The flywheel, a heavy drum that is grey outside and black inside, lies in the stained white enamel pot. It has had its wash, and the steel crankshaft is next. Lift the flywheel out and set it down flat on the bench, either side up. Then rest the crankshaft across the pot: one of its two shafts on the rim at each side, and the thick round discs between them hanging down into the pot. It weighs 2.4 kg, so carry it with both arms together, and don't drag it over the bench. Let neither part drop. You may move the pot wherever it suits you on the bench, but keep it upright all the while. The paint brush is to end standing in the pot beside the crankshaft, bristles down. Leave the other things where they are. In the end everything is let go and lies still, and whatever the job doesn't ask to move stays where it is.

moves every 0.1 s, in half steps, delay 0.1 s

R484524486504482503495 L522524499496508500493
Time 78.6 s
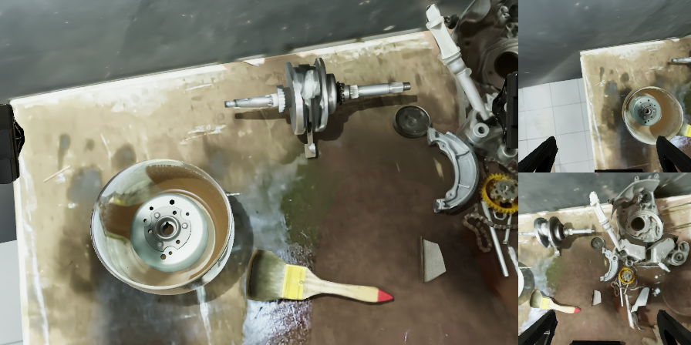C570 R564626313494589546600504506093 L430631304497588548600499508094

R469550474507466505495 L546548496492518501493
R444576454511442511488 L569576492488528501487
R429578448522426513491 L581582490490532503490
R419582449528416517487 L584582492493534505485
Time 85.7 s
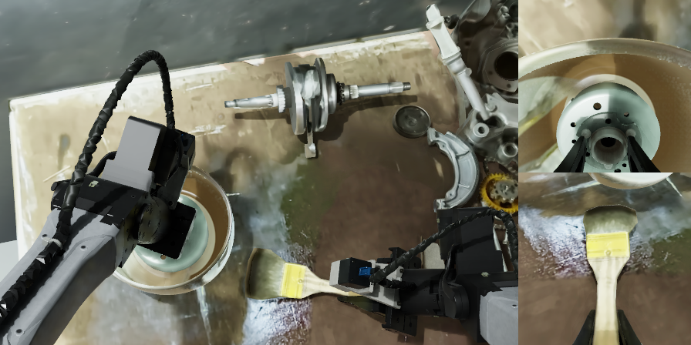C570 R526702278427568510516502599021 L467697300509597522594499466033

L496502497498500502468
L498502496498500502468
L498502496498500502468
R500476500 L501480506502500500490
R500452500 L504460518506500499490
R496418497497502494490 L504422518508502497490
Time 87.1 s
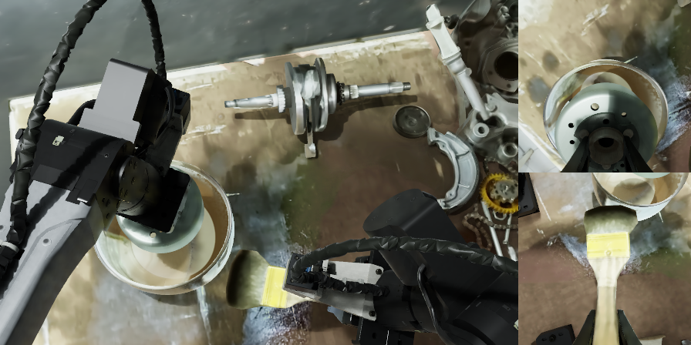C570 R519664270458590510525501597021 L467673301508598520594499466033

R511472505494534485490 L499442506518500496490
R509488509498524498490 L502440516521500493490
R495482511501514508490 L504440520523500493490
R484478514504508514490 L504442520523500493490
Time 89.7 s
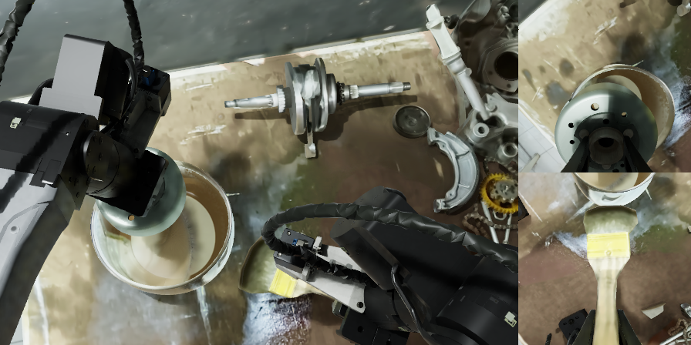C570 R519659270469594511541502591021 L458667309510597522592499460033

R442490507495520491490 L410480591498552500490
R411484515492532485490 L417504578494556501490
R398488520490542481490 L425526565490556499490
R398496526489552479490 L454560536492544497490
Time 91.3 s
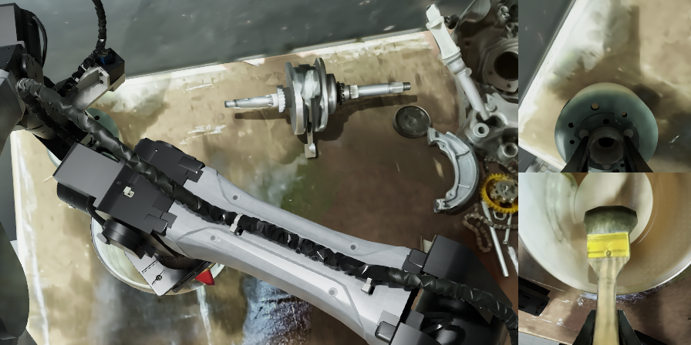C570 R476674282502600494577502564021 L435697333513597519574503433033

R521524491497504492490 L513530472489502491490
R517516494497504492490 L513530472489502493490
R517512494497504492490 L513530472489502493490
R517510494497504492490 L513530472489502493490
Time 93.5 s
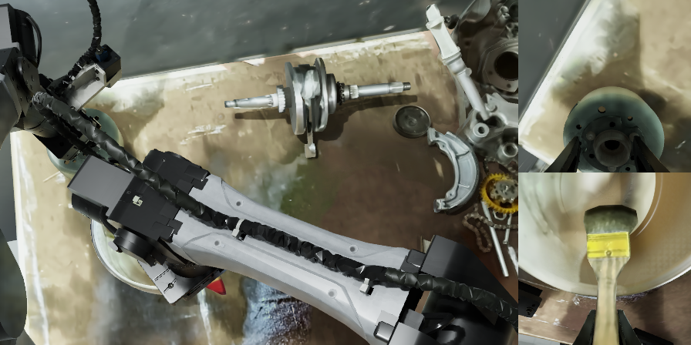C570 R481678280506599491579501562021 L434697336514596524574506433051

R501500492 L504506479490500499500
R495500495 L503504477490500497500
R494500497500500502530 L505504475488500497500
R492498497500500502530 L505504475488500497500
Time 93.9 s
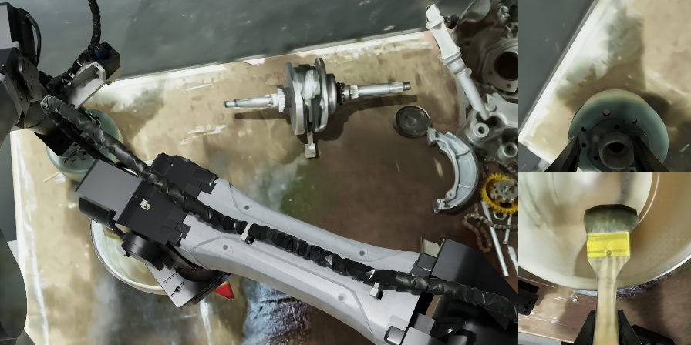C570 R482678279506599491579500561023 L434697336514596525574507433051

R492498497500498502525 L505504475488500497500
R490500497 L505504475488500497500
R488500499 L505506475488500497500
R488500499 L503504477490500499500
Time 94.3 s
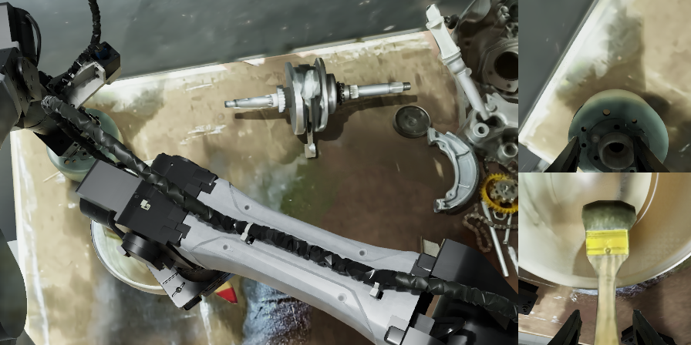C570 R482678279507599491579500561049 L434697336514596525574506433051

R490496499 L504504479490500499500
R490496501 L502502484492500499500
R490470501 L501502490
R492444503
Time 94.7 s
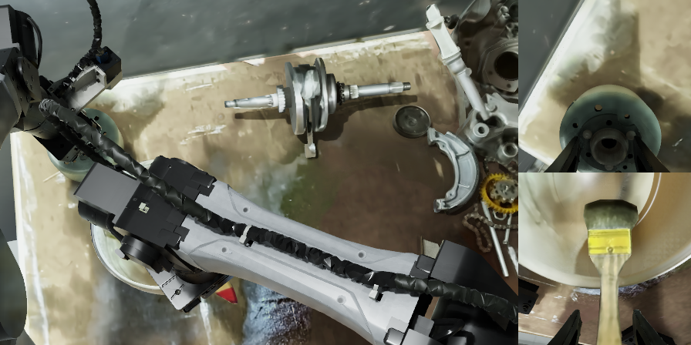C570 R482677279507599491579500562049 L435697333515597521574503433051

R496412502512490501500 L500470500502504500500
R508398499522478495500 L498440502506510501500
R551432522535466490500 L513406505510520503500
R591464552547456486500 L529382503514526502500
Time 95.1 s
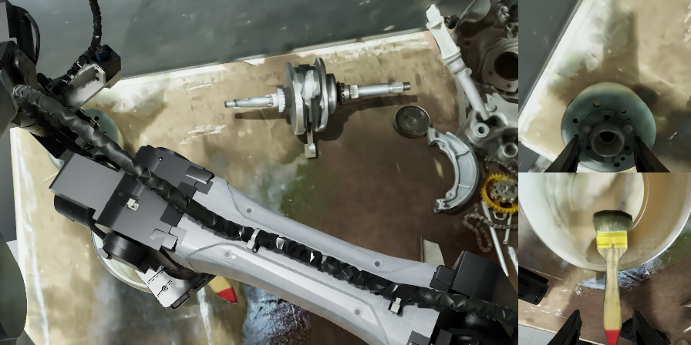C570 R480665279505600500574496568049 L434692334515597521572504431051

R625498586555450485500 L567398502519538504500
R624516612561446489500 L603428500521548504500
R612526630566442492500 L627462497519554504500
R601526635568438494500 L629478499519554504500
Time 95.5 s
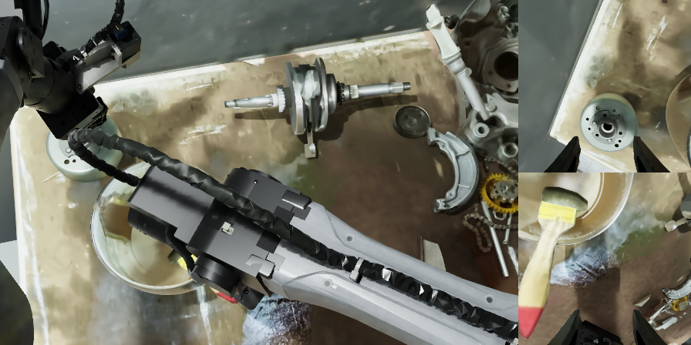C570 R502667286511597521558476578049 L445678336516595528558514420051

R591520638570434496500 L623486503521552504500
R587514641572434495500 L620482510525550503500
R584508643574432495500 L614486512526546501500
R580504644576430493500 L611492515526542501500
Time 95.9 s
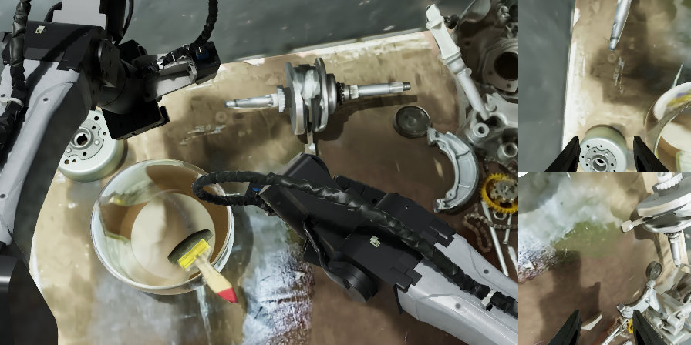C570 R528677302505586550533451581049 L468676336523593529529522407051

R571496640574428493500 L594502515522532501500
R561488638574424493500 L582510514520526502500
R544476628570428494500 L548512514514514500500
R530470615566434494500 L520516512508506501500
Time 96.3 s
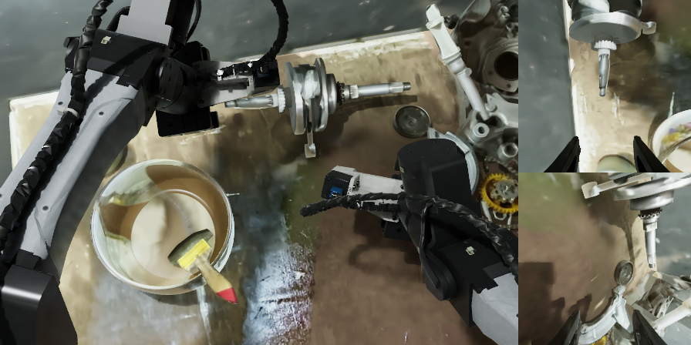C570 R548686318496573568514433573049 L483675337528590533513530406051

R516468597558442495500 L501516512
R514468581552448498500 L497516508
R501462558542462499500 L497518506
R488462538534472500500 L497518506
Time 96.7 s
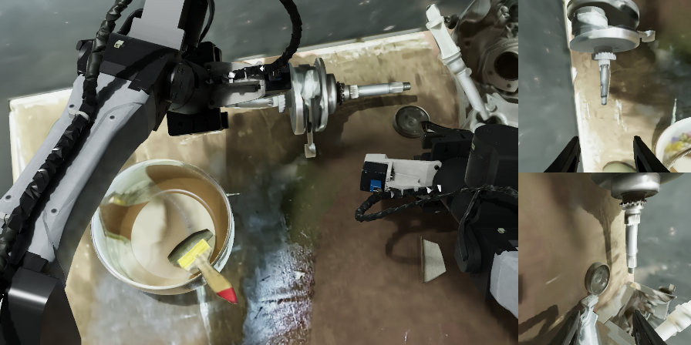C570 R554688327484563576501423564049 L484675338529590534512532406051

R479462523526478499500 L497516504
R484474514518486500500 L497512504
R489484509512490501500 L496510502
R491486507510492501500 L498506502
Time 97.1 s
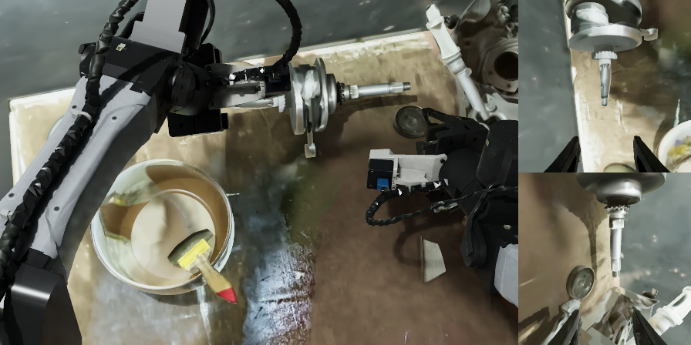C570 R553685331478556580496417556049 L484676339528589535512533406051

R493490507508494501500 L496504500
R497494504504496502500 L498500500
hold
hold
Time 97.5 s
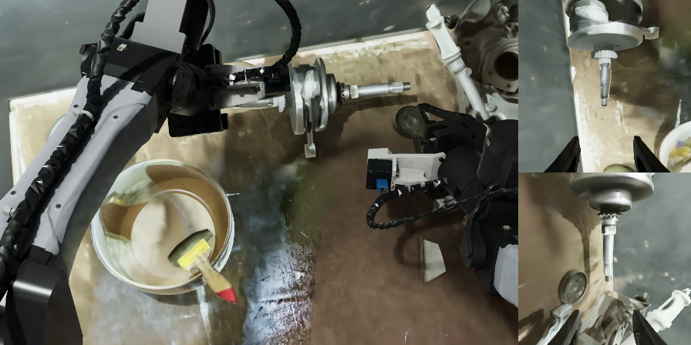C570 R552683331475553581495415553049 L484677339528590535512532406051

hold
hold
hold
R496512521500502500496 L507520507
R491522541502504500500 L516540516
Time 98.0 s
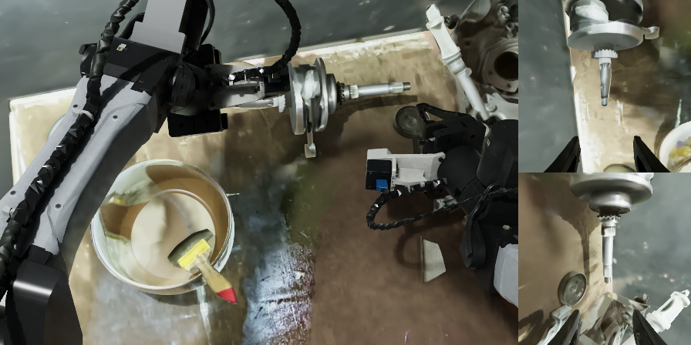C570 R552684331474553581495415553049 L484677339528590535512532406051

R484528564504504500494 L523564525
R480514583510506499500 L530578529
R481498595516506498500 L532576532
R485496596516508500500 L537568536
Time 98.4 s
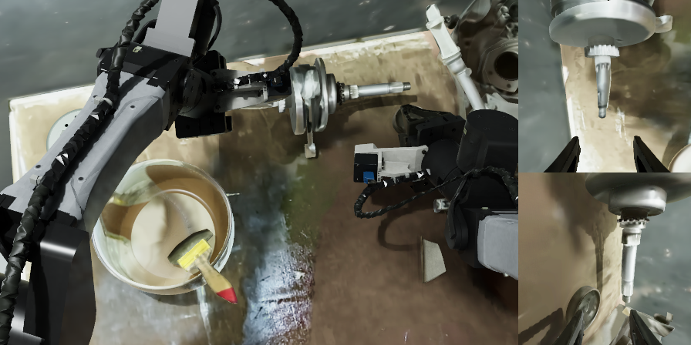C570 R549693338474557578494418557043 L484688342527591532512530405051

R488498586514508500500 L536556534506498497500
R487502576512506501500 L534550530506498497500
R492494551510506501500 L527528523506498497500
R496488533508506501500 L520508516505498495500
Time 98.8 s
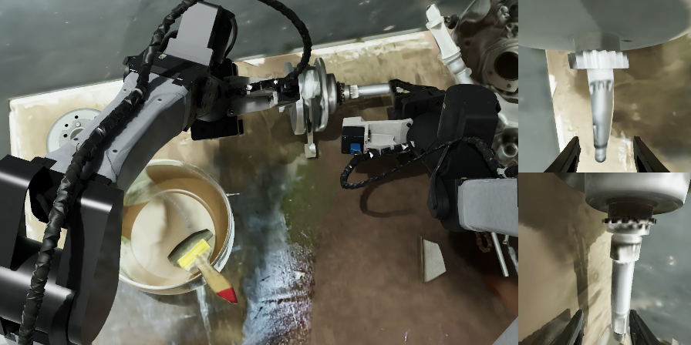C570 R546697350475554580493416554043 L488700346526591532512530405051

R498482518506506501500 L517494510505498495500
R498482516506504501500 L515492506505498495500
R498484516504504502500 L514494502
R498484516504504502500 L514494500
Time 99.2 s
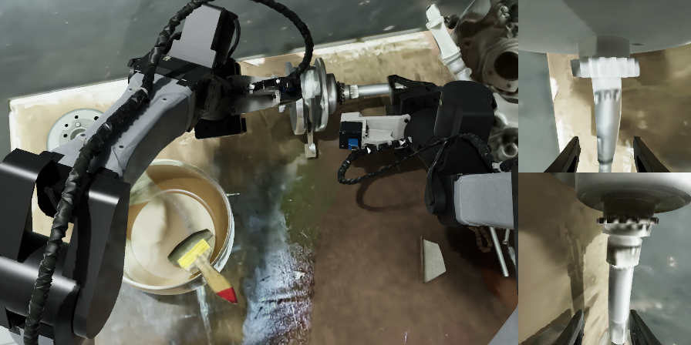C570 R546697350476553581494416553043 L488700348527590534513532406051

R500486514 L512494499
R501492508 L508496499
L504496500
hold
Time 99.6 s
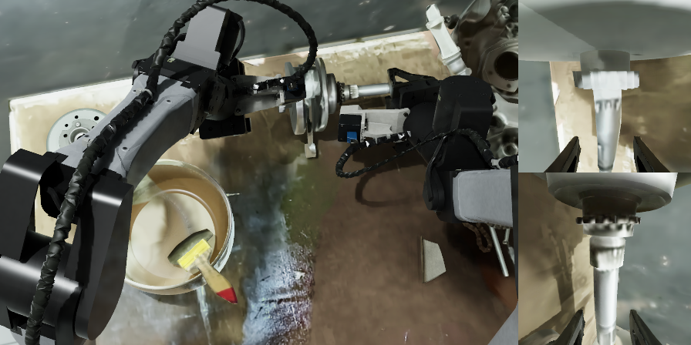C570 R546695352477552582495415552043 L490699348528590535514532406051

hold
hold
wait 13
R498500498500500498460 L500498500500502500460
R498500498500500498460 L500498500500502500460
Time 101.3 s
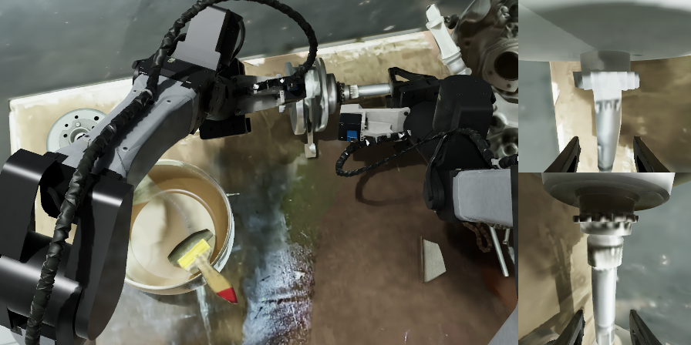C570 R546695352477551583496415552032 L490700348528590535514532406042

R500500498500500500479 L500498500500502500467
R500498500502500500483 L500496500500500500485
R500498500502500500483 L500496500500500500485
R498498500502500500483 L500498500500500500485
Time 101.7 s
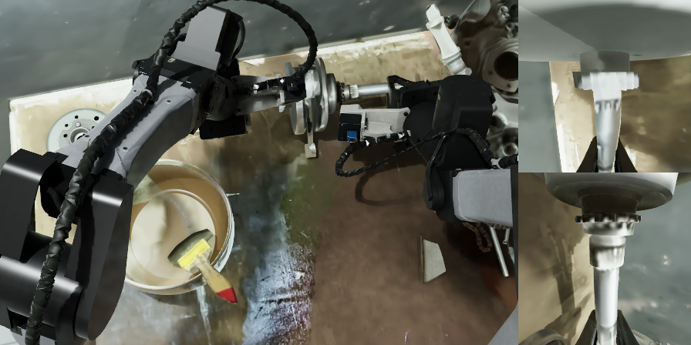C570 R546695352477552582496415552018 L490700347528590535514532406015

R497476508506500499490 L505476509504502500490
R496452519512498501490 L508456517508502497490
R493428527516498500490 L513434527513502494490
R492404537522498501490 L519410538519502492490
R494372537522498501490 L517380538517502494490
R499340538522500501490 L515346542517504494490
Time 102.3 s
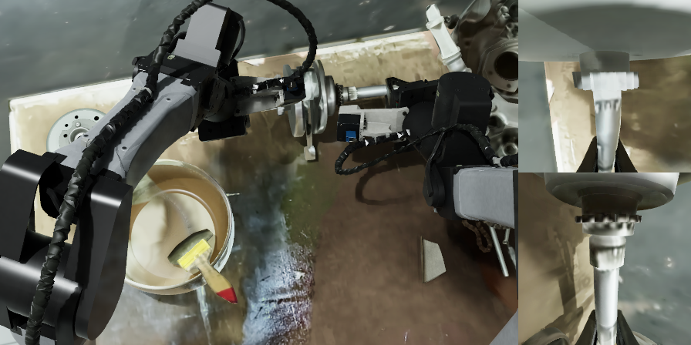C570 R545695351476556579495418557018 L489699345526592531515528405015

R491308525518502500490 L502318534515504494490
R484282520520502498490 L492296531517506492490
R478280515524502495490 L483300526521506489490
R469296508522500497490 L475310513519506488490
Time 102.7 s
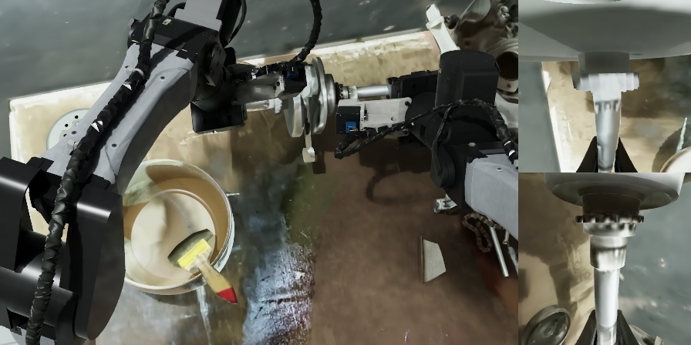C570 R544686347478567571495426567018 L488688341523595519514516402016

R472336515527498503490 L480344517523502489490
R481364524531496504490 L491370523527502489490
R490378535537496506490 L500386536533502488490
R495378545541496503490 L505390546537502488490
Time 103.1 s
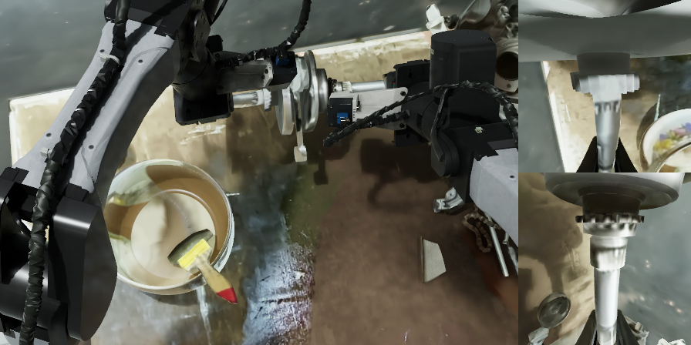C570 R541678342479573565494432573018 L484681336522597510513507401015

R498372551545498503490 L508388553541502485490
R499370555547498502490 L509386557542502485490
R498374553547498502490 L509390555542502485490
R496390547541496503490 L508402549539502487490
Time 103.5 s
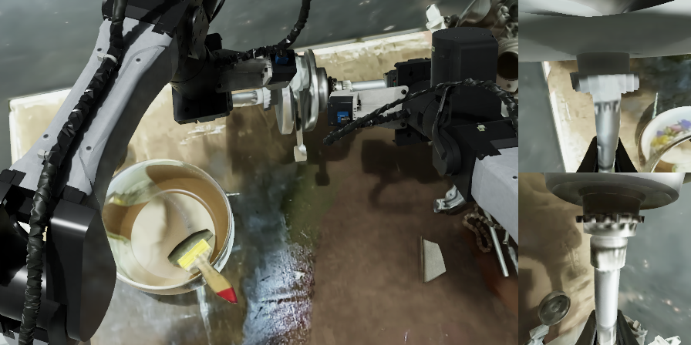C570 R541672344480570569493429570018 L484676338524596515512512402015

R492420537533496504490 L507426537529500488490
R493456527523498505490 L507458527519500492490
R494486519513498505490 L510488517507500495490
R497504510 L511504509
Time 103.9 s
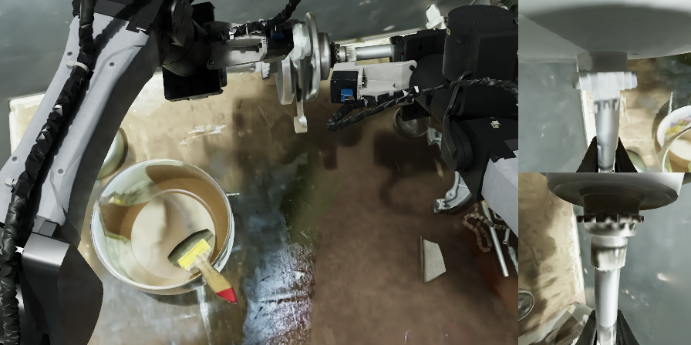C570 R540662348479560577494420560018 L484666343527593527512524404015

R497506506 L511508507
R497508506 L511508507
R497508506 L509508505
R495510505 L508510503
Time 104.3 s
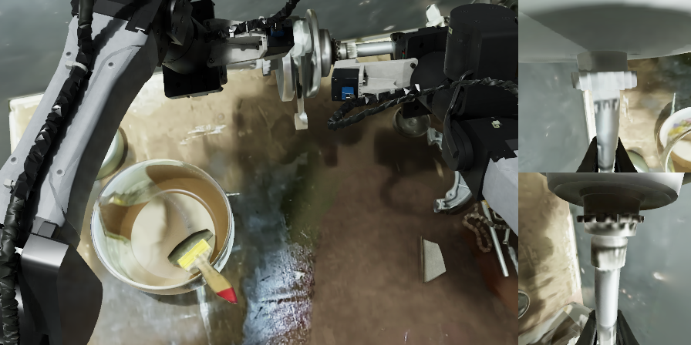C570 R540661349478558578494419558018 L484665344527592528512526404015

R494512501 L508512501
R496512498 L508512499
R500510498 L506512499
R500508498 L506512499
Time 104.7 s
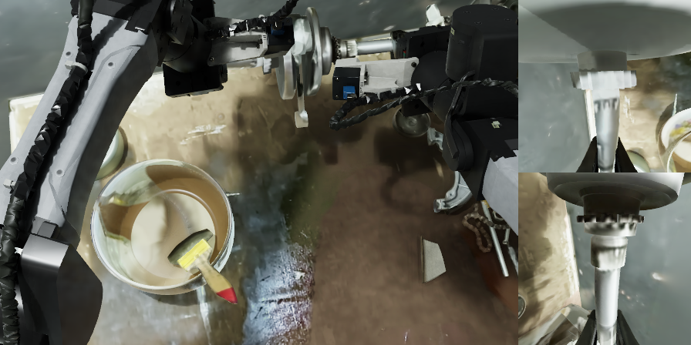C570 R540662349477557579494419558018 L484665344527592528512526404015

R500508498 L506510499
R500506496 L506508497
R500502496 L504506498
L502504498
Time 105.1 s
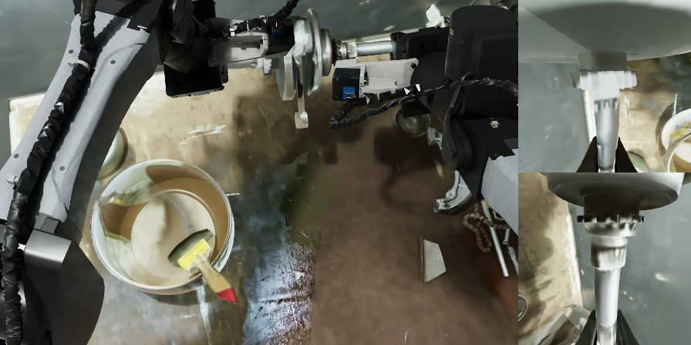C570 R541663349477558578494419558018 L484666344527592527512525404015

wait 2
R480502482498498498490 L483504478498494498490
R460504469496494498490 L463506458498492496490
R429506446494488499490 L439510425496488497490
R405500429494484501490 L415498399496484498490
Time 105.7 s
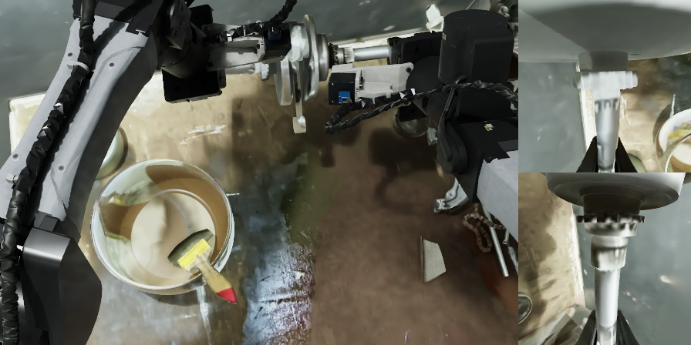C570 R537666347478561576492421561018 L481671340528593524515521403015

R393486418496482502490 L406480386500484498490
R393478418500482502490 L406472386504486498490
R397484418498484502490 L410478388504488498490
R401498415494484499490 L414490387502490496490
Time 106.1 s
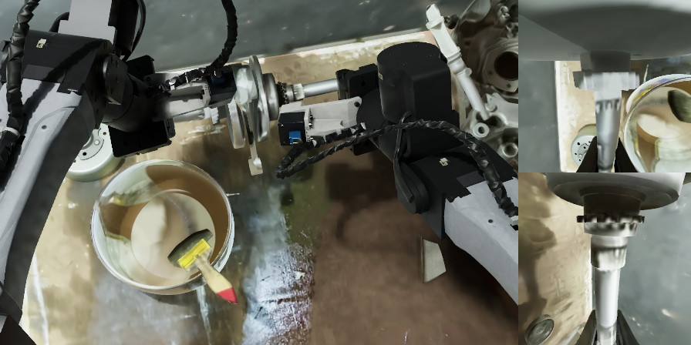C570 R522665337471561573486421560018 L466669325524594524526518405015

R405512411490486497490 L418504385498492496490
R406520409487486495490 L421510381495492495490
R412524408485486494490 L426512384493494493490
R419524411485488494490 L432512387495496493490
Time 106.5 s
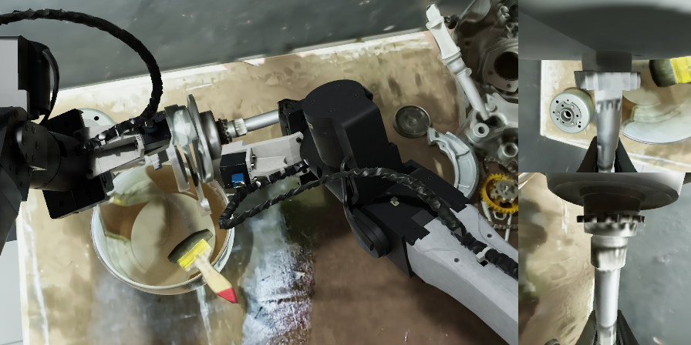C570 R502665324462561569480422559018 L448668305521594526538517409015

R432524424485490492490 L446512404495498493490
R446526434487492490490 L458516416495500493490
R471526457487496490490 L481516446497504492490
R493522477488498487490 L498518470497508492490
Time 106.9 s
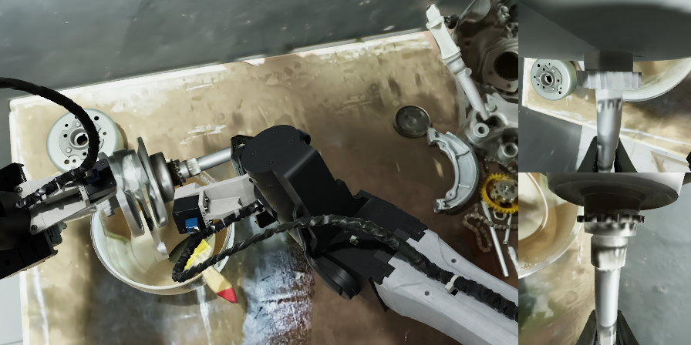C570 R490666313456562565479422559018 L438668292519595526544515411015

R507520489490500487490 L512516486499510492490
R511518493492500487490 L515516492499512492490
R511516493492500487490 L515516492499512492490
R511518493492500485490 L515516492499510492490
R509516493492500487490 L513514492499510492490
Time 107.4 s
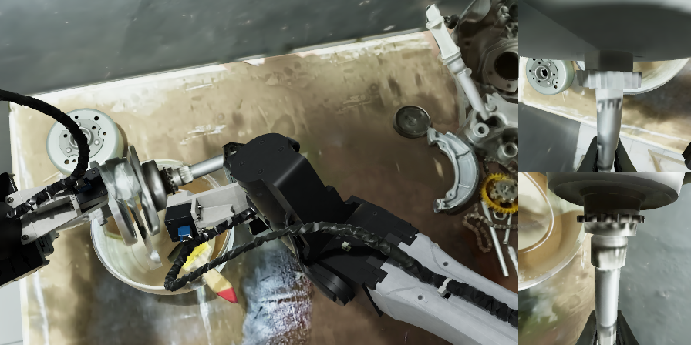C570 R490666313456563565478423560018 L437668292520595525544514411015

R507516493493500489490 L511510493499510494490
R507514493495502491490 L509504495502510496490
R505512495495502495490 L509502495500510498490
R505512495497500494490 L507502495500508498490
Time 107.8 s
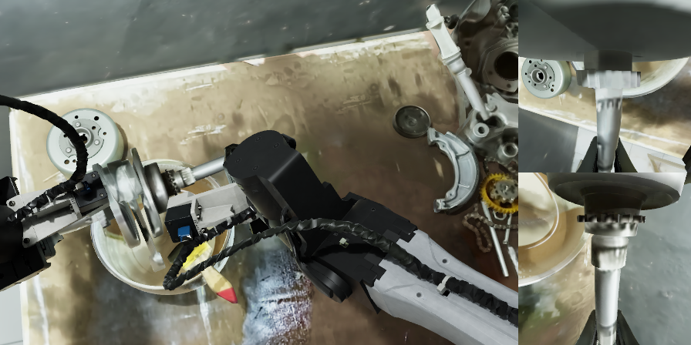C570 R490667313459565564475425561018 L438670291523594525544514411015

R504510498 L505500495
R504508498 L505500495
R502506498 L503500496
R502504500 L503500496
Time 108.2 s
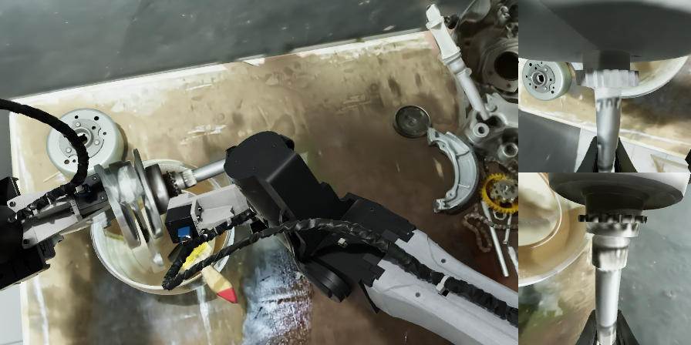C570 R491667312460566563475426562018 L438670291523594526541514410015

L503500494
L503500496
L503500494
L503500496
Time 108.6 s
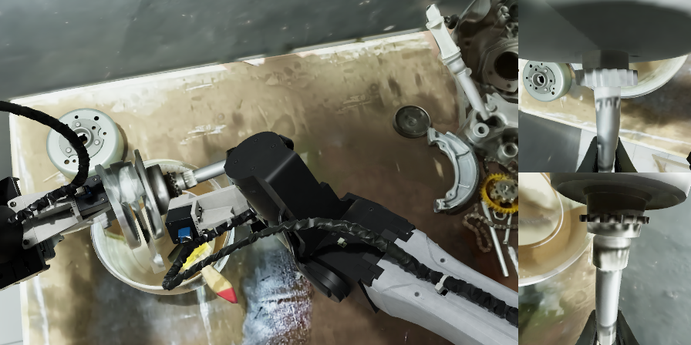C570 R491668312460567563475426563018 L438670292524594526540515410015

L503500496
R498518502 L502520498
R497536506 L500538502
R499556506 L500558502
R498568504 L498566502
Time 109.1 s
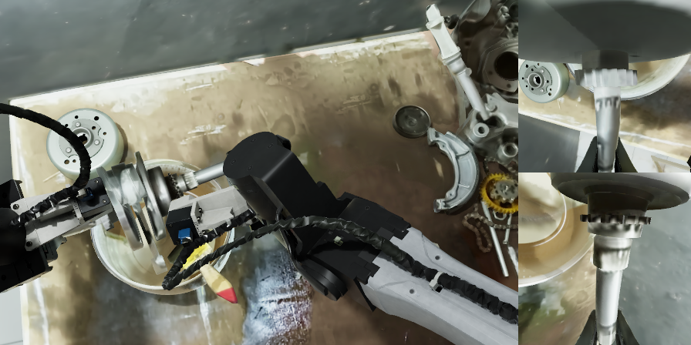C570 R491670312461568562473427563018 L439673291524594525541514410015

R498564504503500506490 L498564504
R498556504503500506490 L499556506
R499542506505502507490 L497542508
R499532506505502507490 L497532508
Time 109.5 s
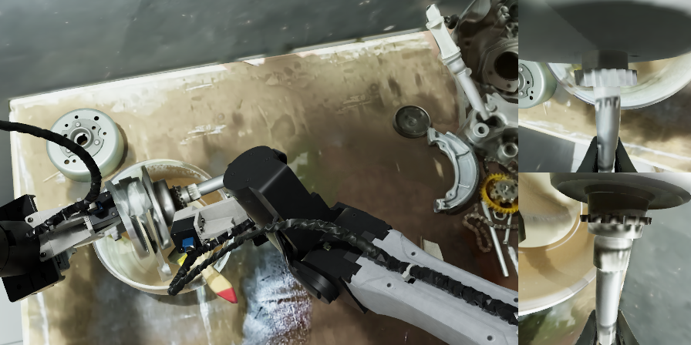C570 R491680312462569561471428563018 L439682290524594525542513410015

R500526504505502507490 L497526508
R500524504503502506490 L499526506
R506530497500502504490 L500528498496500502490
R509534491498500502490 L499532490492500503490
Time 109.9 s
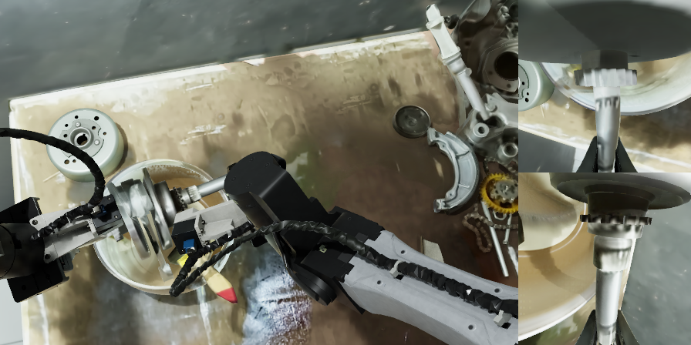C570 R490684313461568562472427563018 L438686291524594526542514410015

R509528491 L499524490492500503490
R509526489 L499520490490500503490
R509526489 L499520488490500503490
R509526489 L499520488490500503490
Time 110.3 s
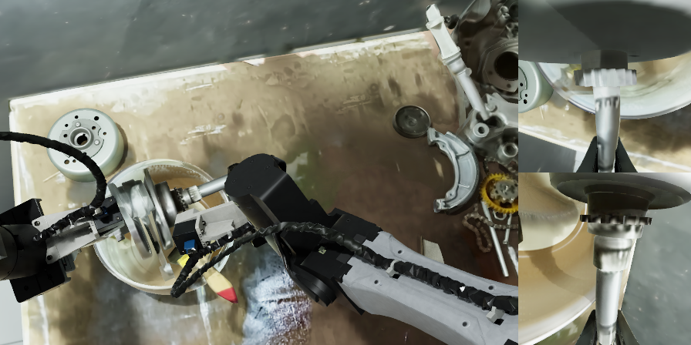C570 R491684313461568563472427562018 L438686291524593527541515410015

R508526487 L499520488490500501490
R508526487 L498520486488500501490
R508524487494500501490 L498520486488498501490
R508524487492500499490 L498518484488498501490
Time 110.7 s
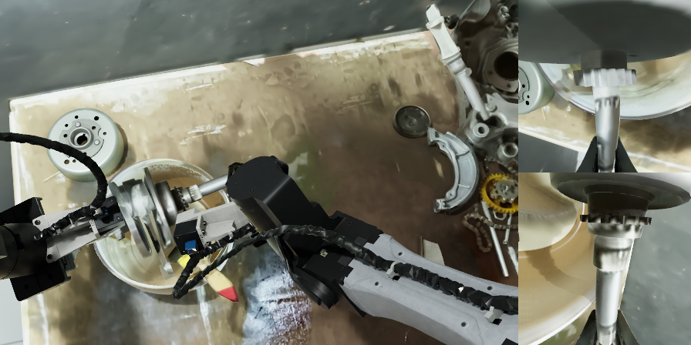C570 R491684313460565565473424560018 L438687292524593527540516410015

R508524485490500499490 L498516484488496501490
R508524485488502497490 L500514482490496501490
R508524485488502497490 L500514482488496501490
R508524485488502497490 L500514482488496501490
